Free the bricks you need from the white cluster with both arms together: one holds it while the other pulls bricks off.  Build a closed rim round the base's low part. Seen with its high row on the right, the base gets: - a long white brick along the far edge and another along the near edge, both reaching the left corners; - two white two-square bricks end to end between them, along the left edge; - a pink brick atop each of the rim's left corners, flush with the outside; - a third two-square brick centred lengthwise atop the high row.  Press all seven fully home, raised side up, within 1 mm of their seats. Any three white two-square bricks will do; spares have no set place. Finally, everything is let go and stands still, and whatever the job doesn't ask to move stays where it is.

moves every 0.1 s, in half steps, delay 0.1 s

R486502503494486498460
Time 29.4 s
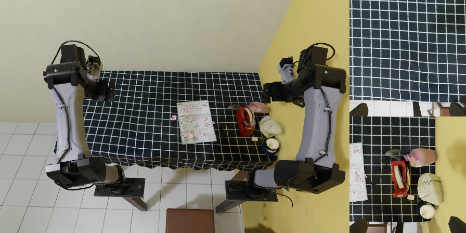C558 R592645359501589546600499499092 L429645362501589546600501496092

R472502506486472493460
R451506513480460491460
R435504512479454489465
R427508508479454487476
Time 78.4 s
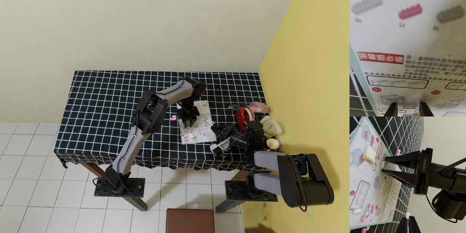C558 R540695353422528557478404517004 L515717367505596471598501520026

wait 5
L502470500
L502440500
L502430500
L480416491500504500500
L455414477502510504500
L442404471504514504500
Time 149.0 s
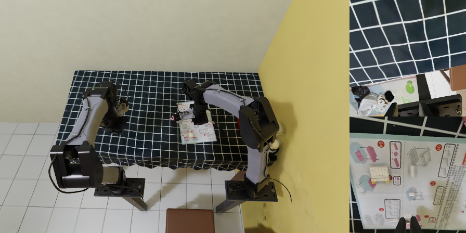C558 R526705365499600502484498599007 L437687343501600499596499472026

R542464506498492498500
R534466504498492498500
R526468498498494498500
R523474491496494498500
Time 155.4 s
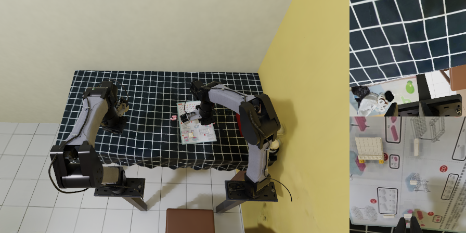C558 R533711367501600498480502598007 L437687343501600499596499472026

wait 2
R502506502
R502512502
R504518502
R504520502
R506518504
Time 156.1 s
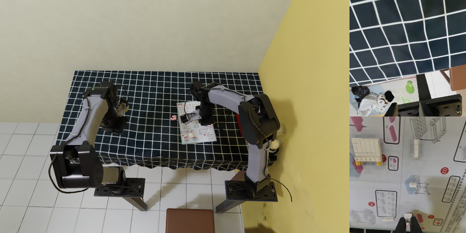C558 R533713367501600498480502598007 L437687343501600499596499472026

R506516504
R504512506
R504512504
R502510504
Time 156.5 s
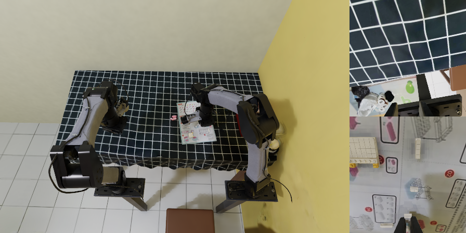C558 R533715367501600498481502598007 L437687343501600499596499472026

R504508504
R502506504
R504504502
R504502502
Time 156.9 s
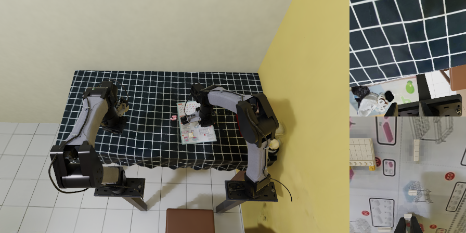C558 R533716367501600499480502598007 L437687343501600499596499472026

R504502500
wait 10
R500502502
hold
R500504502
R500506502
R500506502
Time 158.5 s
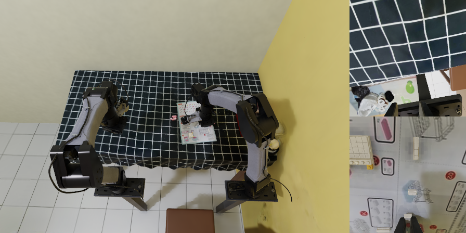C558 R534717367501600499480501598007 L437687343501600499596499472026

R500506500
R500506500
hold
hold
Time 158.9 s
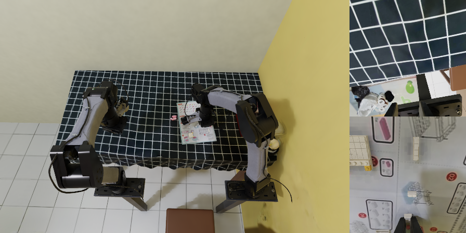C558 R534717367501600499480501598007 L437687343501600499596499472026

hold
hold
R500500500500500500511
R500500500500500500511
R500500500500500500506
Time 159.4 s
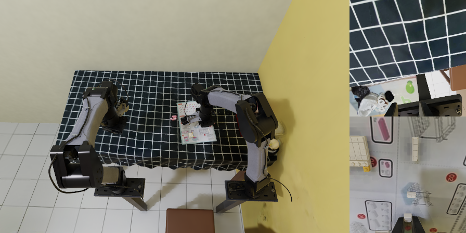C558 R534718367501600499480501598014 L437687343501600499596499472026

hold
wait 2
R502498500500494500500
R504496500500486500500
R504496500500486500500
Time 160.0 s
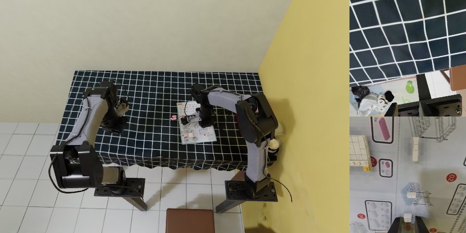C558 R534718367501600499479501598017 L437687343501600499596499472026

R502498500500490500500
hold
hold
hold
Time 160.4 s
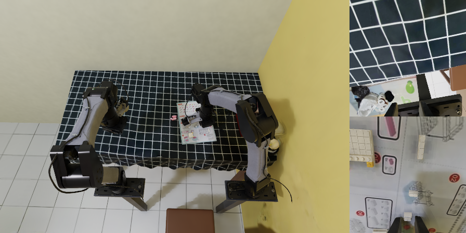C558 R534718368501600499474501597017 L437687343501600499596499472026

hold
hold
hold
R500498498500500500490
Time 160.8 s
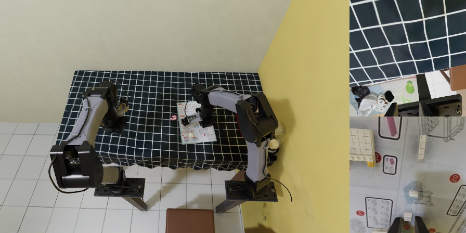C558 R534718368501600499474501597017 L437687343501600499596499472026

R500498498500500500490
hold
hold
hold
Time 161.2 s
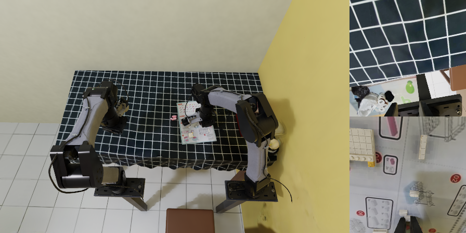C558 R534718368501600499474502597006 L437687343501600499596499472026

hold
R500462500
R500428500
R477422483500504502500
R452420469502508502500
R440438456502510504500
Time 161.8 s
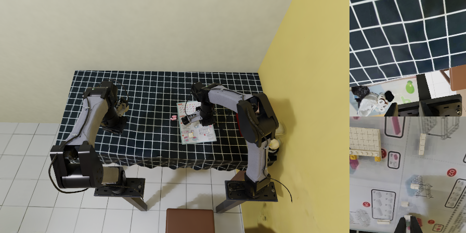C558 R534714367502600497474503597006 L437687343501600499596499472026

R435454450502512504500
R444462459502514504500
R463464476504514504500
R469468480504512504500
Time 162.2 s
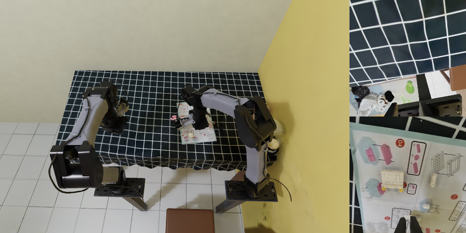C558 R525712360503600497475503597006 L437687343501600499596499472026

R473472482504510504500
R471476482504510504500
R473478484504508504500
R475480487504508504500
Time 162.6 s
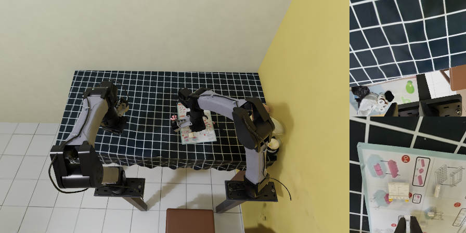C558 R522712358503600497478503598006 L437687343501600499596499472026

R477482487504508504500
R477484487504506506500
R477486487504506506500
R480486491504506506500
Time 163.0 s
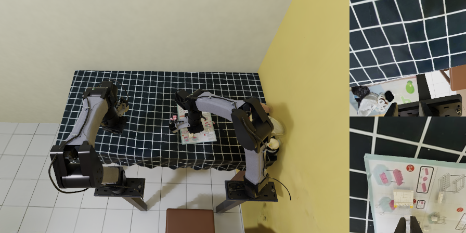C558 R520712356503600497480503598006 L437687343500600499596499472026

R480484497504506506500
R482482499504504506500
R482482501504504506500
R484482501504504506500
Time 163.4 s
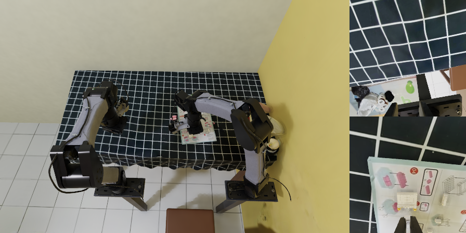C558 R520712355503600497481504598006 L437687343500600499596499472026

R482482501504504506500
R482482501504504506500
R484482501504502506500
R484482501504502506500
R482482501504502506500
R482482501504502506500
R482482501504502506500
R482482501504502506500
R482482501504502506500
R484482501504502506500
R486482503504502506500
R490482505504502506500
R490482505504502506500
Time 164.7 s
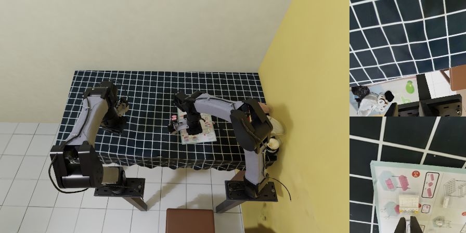C558 R519712354503600497481504598006 L437687343500600499596499472026

R490482505504502506500
R490482505504502506500
R490482505504502506500
R490482505504500506500
R490482505504500506500
R490482505504500506500
R490482505504500506500
R490490505504500506500
R488496505504500506500
R486502505504500506500
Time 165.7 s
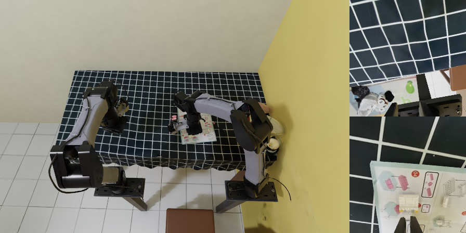C558 R519712354503600497482503598006 L437687343500600499596499472026

R486506505504500506500
R488510503
R492514500
R494518498
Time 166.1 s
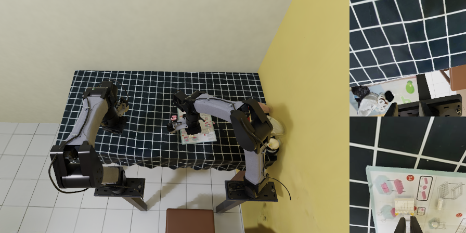C558 R517712355501600499481501598006 L437687343500600499596499472026

R496520496
R500522492
R502524492
R503522490
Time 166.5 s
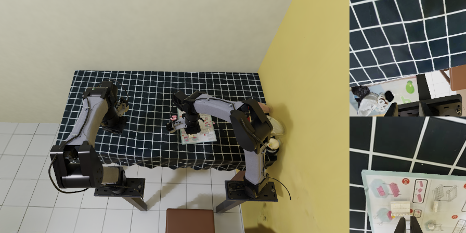C558 R516712356500600501481499598006 L437687343500600499596499472026

R502520492
R503520490
R503520490
R505520490
R505520490
R505520490494502498500
R505520490
R505520490
R505520490
R505520490
R505520490
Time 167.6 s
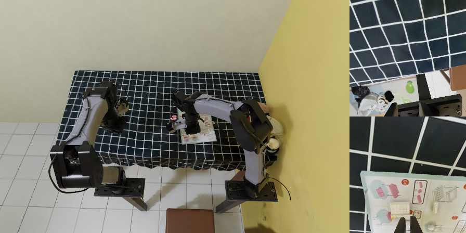C558 R516713356500600501482499598006 L437687343500600499596499472026

R502516492
R500514494
R500510496
R500508498
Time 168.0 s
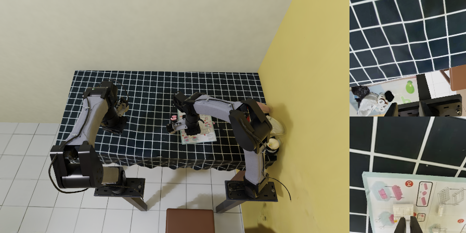C558 R517714355500600500482501598006 L437687343500600499596499472026

R500506498
R500506498
R500506498
R500506498
R500506498
R500506498
R500504500
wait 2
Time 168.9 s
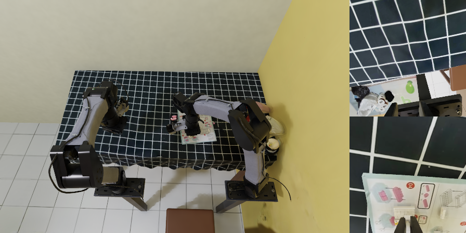C558 R517715355501600499482501598006 L437687343500600499596499472026

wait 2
R500502500
R500504500
R500506500
R500508500
R500508498
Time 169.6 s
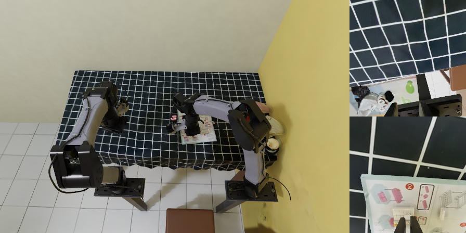C558 R517715355500600499482501598006 L437687343500600499596499472026

R500508498
R502506498
R500506498
R500504498
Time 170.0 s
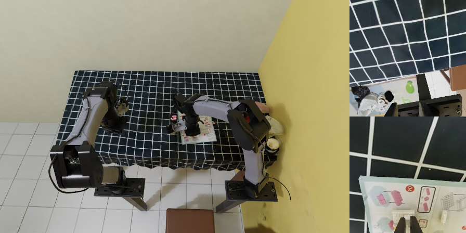C558 R517716355500600499482501598006 L437687343500600499596499472026

hold
hold
hold
R502504498
R502506498
R504506496
R504508496498500498500
R504508496
R504508496
R504508496
R504506496
R504506496
R504508496
R504508496
R504508496
R517508485492500494500
R525508475489500489500
R532508468487500487500
R528506472489500487500
R525506475489500489500
R519506481492500492500
R515504485494500494500
R513504489496500496500
R508502494
R504502498500500498500
R500500500
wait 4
R488498495498498506500
R476494493497498510500
R469492490497496514500
R471492490497496514500
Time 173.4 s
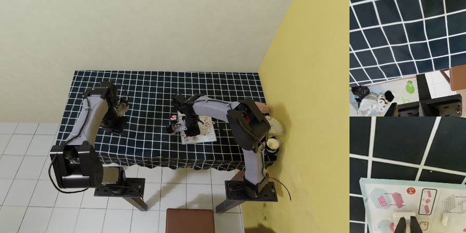C558 R516717355500600498482502598006 L437687343500600499596499472026

R474492493497498512500
R480494493498498508500
R488494495
R496494500500500502500
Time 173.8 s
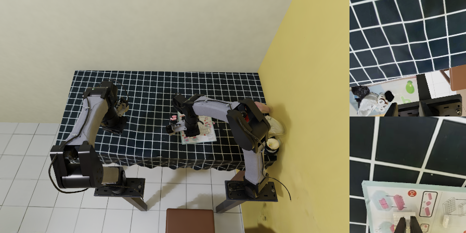C558 R516717354499600498482502598006 L437687343500600499596499472026

R500494502502500500500
R506496506504500498500
R508496508
R508496506
R508496506
R508496506
R508496506
R508494508
R508496506
R508496506
R508496506
R499486510506498500500
R489476511510498503500
R489450511510498503500
R491426512508498502500
R494396508508498502500
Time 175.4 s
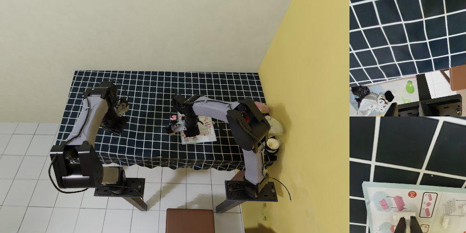C558 R515716354499600498481502598006 L437687343500600499596499472026

R500372506508498502500
R510388499506498500500
R517414491
R519446489500500496500
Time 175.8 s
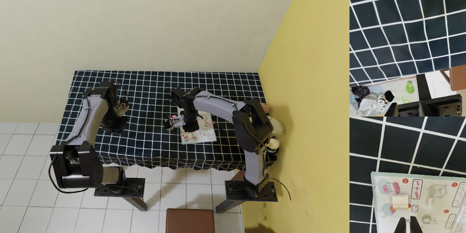C558 R514706356497600500481500598006 L437687343500600499596499472026

R517464491
R512470495502500496500
R510476497
R512482497502500496500
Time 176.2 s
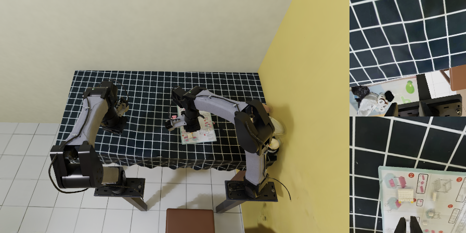C558 R515705354499600498481502598006 L437687343500600499596499472026

R512482497
R510482497
R510482497
R510482497
R512482497
R512482497
R510482497
R510482497
R510482497
R510482497
R510482497
R508482498
R504484500
R502484502
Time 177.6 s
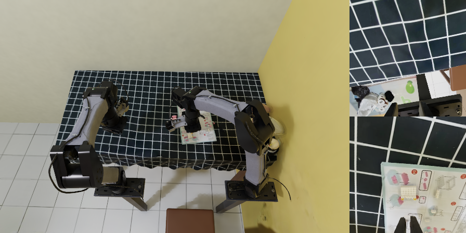C558 R516705354501600498481503598006 L437687343500600499596499472026

R500486504
R498486504
R498486504
R498486504
R498486504
R498486504
R498488504
R498490504
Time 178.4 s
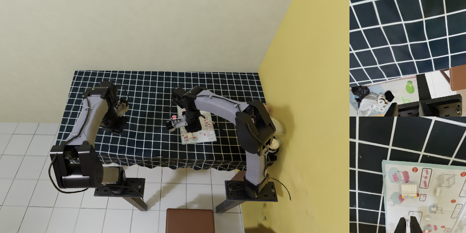C558 R517704353502600498481502598006 L437687343500600499596499472026

R498492504
R498492504
R498492504
R498492504
R496504504
R496514504
R496522504
R496528506
R494528508
R489528511
